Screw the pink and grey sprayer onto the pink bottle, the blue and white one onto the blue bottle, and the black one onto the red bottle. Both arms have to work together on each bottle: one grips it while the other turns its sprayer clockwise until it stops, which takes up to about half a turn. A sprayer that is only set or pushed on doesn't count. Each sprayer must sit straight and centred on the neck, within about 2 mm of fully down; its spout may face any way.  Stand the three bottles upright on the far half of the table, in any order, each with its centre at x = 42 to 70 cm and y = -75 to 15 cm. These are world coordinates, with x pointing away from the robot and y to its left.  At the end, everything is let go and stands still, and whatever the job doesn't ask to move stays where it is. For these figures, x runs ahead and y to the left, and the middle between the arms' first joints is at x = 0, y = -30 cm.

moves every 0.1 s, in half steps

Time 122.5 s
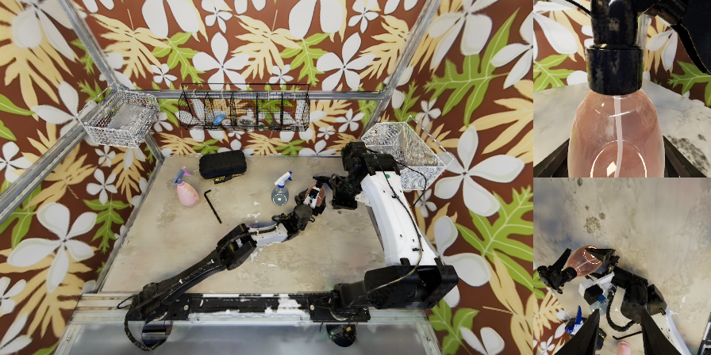C551 R560639335504599515484516402042 L555684376553505585585504447083

hold
L502496498
L500496498
hold
hold
hold
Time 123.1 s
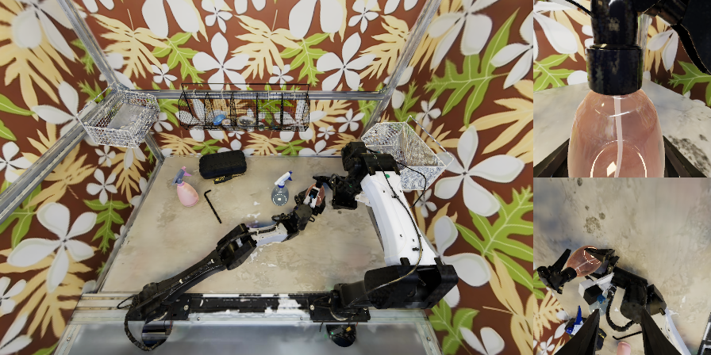C551 R560639335504599515484515402042 L555683376553505585585504447083

L500498502500502500514
L499496506500502500512
L498480498500500500509
L498464490
L493450481
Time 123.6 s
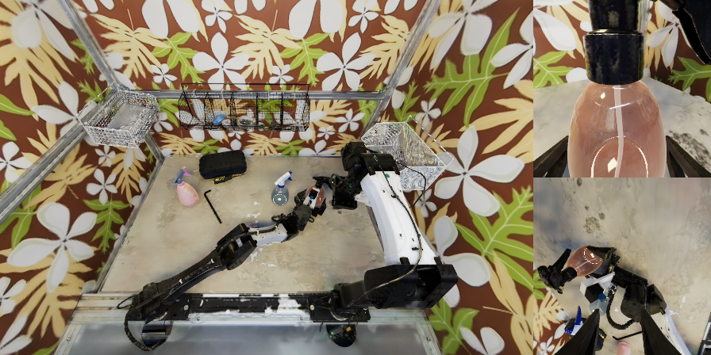C551 R560639335504599515484515402042 L554687375553508584584505446093

L492422474
L485390467505498491500
L483374455508500487500
L478384444508498485500
L478400444508498487500
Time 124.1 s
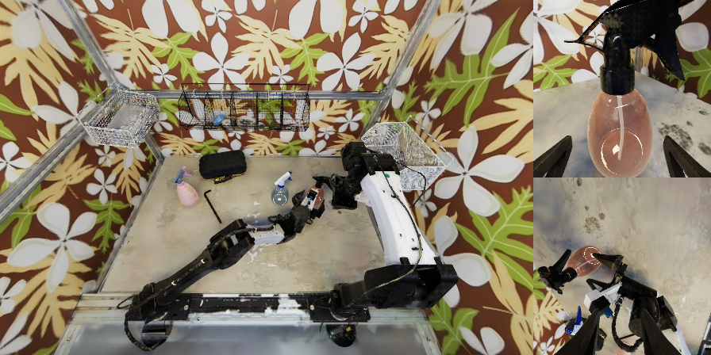C551 R560639335504599515484515402042 L550678369554510584583506445093

L477420452508498489500
L483438469505496491500
L481440477505496491500
L483440479505496491500
L482438475505496491500
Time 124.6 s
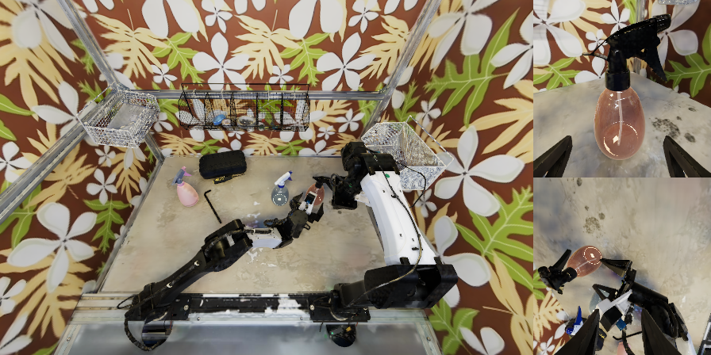C551 R560639335504599515484515402042 L547676363554509584584506445093

L488434474505496491500
L490434474505498491500
L490438476505498491500
L487442480505496493500
L487444482505496493500
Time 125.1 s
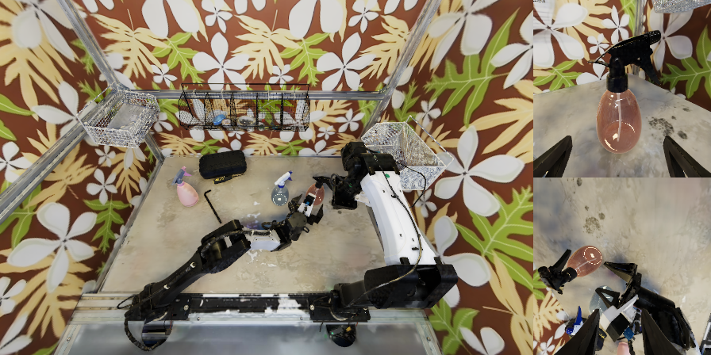C551 R560639335504599515484515402042 L545673360554508584584506445093

L490448484505496493500
L494448487505498493500
L496450489505498493500
L495452491505498493500
L495452491505498493500
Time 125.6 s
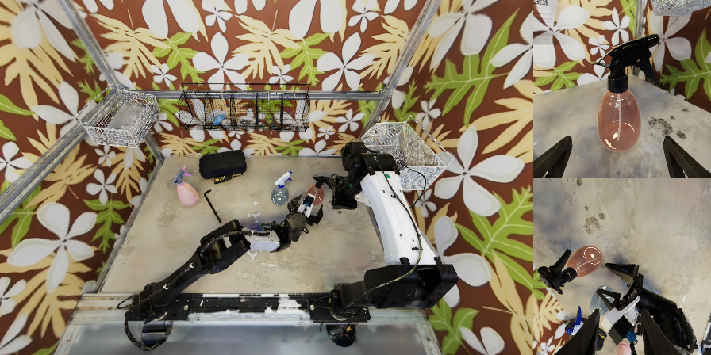C551 R560639335504599515484515402042 L545672359554507584584505446093

L495452491505498495500
L497458493503498494500
L499470496
L498492498
L498510500
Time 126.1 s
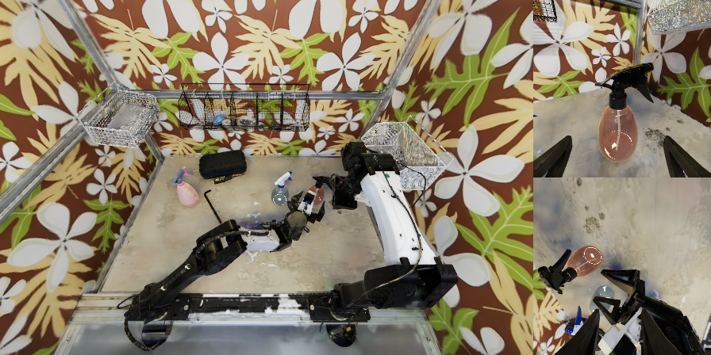C551 R560639335504599515484515402042 L545665358553503585584503447093

L498516500
L500514500
L500512500
L502510500
L502510500
L502510500
L500510500
L500508500
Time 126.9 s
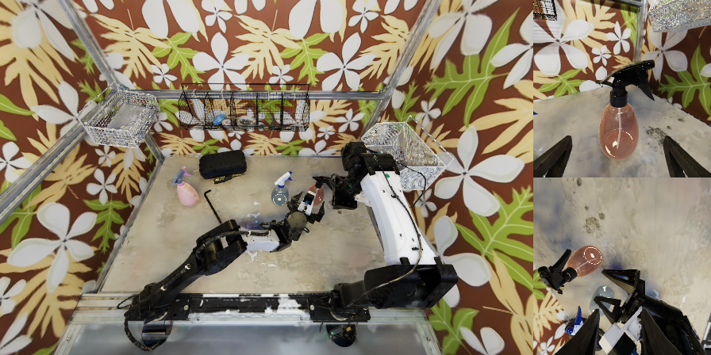C551 R560639335504599515484515402042 L544665358553504585585503447093

L500508500
L502508500
L500506500
L500506500
L500506500
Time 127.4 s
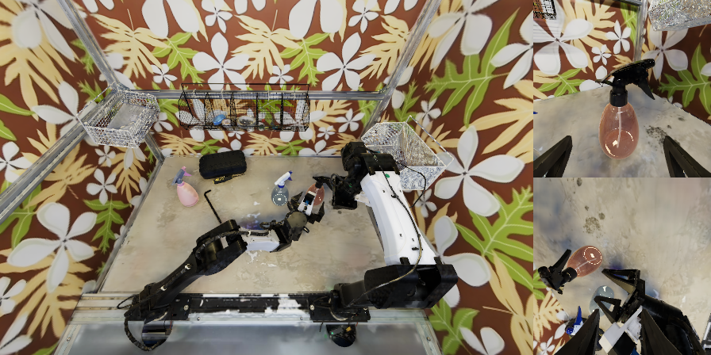C551 R560639335504599515484515402042 L544666358553504585585504447093

L500504500
L500504500
L500504500
L500504500
L500504500
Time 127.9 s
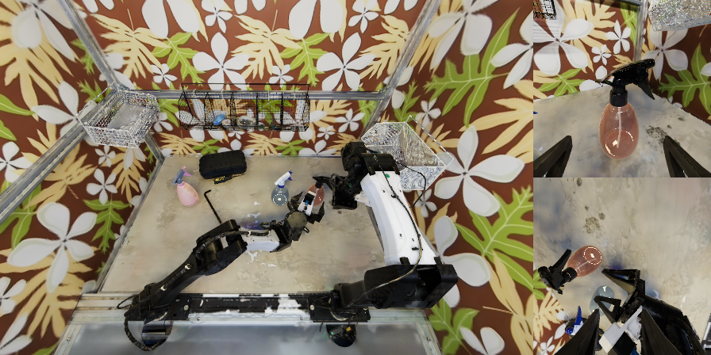C551 R560639335504599515484515402042 L544666358553504585585504447093

L500504500
L500504500
L500504500
hold
L500504500
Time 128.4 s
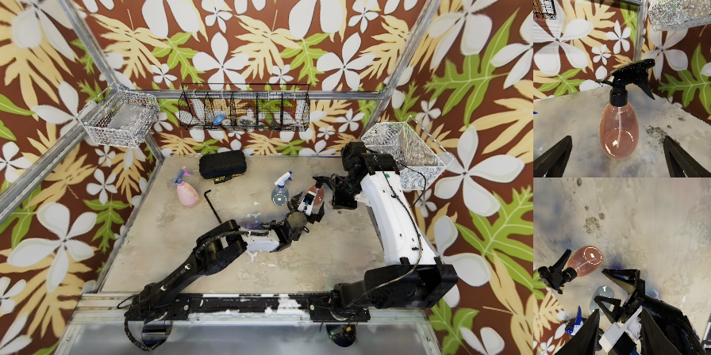C551 R560639335504599515484515402042 L544666358553504585585504447093

done
